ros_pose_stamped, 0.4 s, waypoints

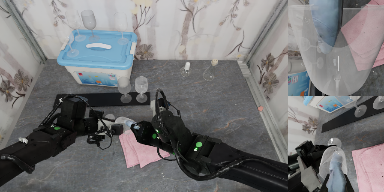R 252 33 164, 51 67 -53, 12 -67 -73, 21. L 303 123 105, 47 -61 -65, -79 5 -61, 7. Camera -6 -2 712, 58 2 -81, 2 -100 -1
right_pose: {position: {x: 0.2515, y: 0.0325, z: 0.1642}, orientation: {x: -0.873, y: 0.056, z: -0.269, w: 0.404}}
right_gripper: {position: 0.0208}
left_pose: {position: {x: 0.3026, y: 0.1232, z: 0.1048}, orientation: {x: -0.547, y: 0.724, z: -0.421, w: 0.003}}
left_gripper: {position: 0.0065}

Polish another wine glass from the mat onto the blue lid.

right_pose: {position: {x: 0.2685, y: 0.0175, z: 0.1594}, orientation: {x: -0.863, y: -0.152, z: -0.367, w: 0.312}}
right_gripper: {position: 0.0000}
left_pose: {position: {x: 0.3039, y: 0.1218, z: 0.1066}, orientation: {x: -0.545, y: 0.723, z: -0.424, w: 0.005}}
left_gripper: {position: 0.0000}
